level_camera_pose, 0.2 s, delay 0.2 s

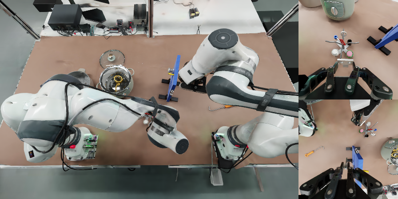R 204 589 314, 3 99 14, -98 0 20, 14. L 50 843 131, -24 88 41, 82 -4 57, 53. Camera 935, -1 94 35, 100 1 0
R551647328503599514402500520014 L512711283476588541582496557053

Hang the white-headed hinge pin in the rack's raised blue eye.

R551647328503599514402500520000 L511711282475588540582498557013
